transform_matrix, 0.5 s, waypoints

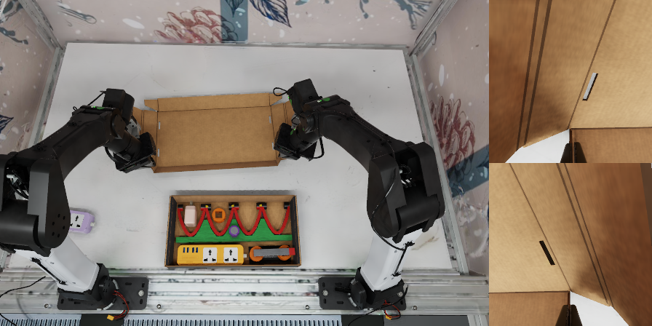R 350 -124 41, 2 31 -95, -29 -91 -30, 2. L 322 224 33, 2 -27 -96, 34 -90 26, 2. Camera -12 -4 847, 38 -2 -92, 0 -100 2
right matrix: 0.956 -0.291 0.024 0.350 -0.284 -0.907 0.310 -0.124 -0.068 -0.303 -0.951 0.041; gripper: 0.002
left matrix: 0.939 0.342 0.024 0.322 0.335 -0.902 -0.272 0.224 -0.072 0.264 -0.962 0.033; gripper: 0.002

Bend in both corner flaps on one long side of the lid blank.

right matrix: 0.953 -0.301 0.018 0.348 -0.293 -0.910 0.295 -0.127 -0.072 -0.286 -0.955 0.039; gripper: 0.000
left matrix: 0.947 0.321 0.005 0.313 0.311 -0.912 -0.267 0.225 -0.082 0.255 -0.964 0.038; gripper: 0.000
